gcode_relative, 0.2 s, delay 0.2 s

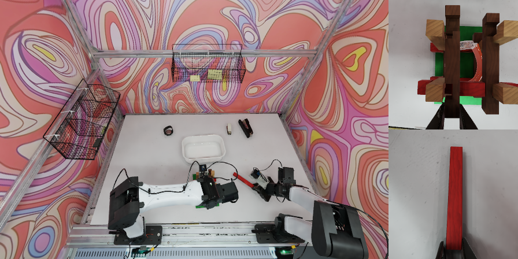R 210 -249 15, 40 50 -77, 78 -63 0, 15. L 149 20 127, 46 3 -89, 10 -99 2, 15. Camera -121 64 885, 64 0 -77, -1 -100 0

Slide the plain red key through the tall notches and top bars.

T1 G91 G1 X0.0 Y0.0 Z0.0 A0.0 B0.0 C0.0 S0.0
T2 G91 G1 X0.2 Y1.0 Z0.1 A0.0 B0.0 C0.0 S0.0
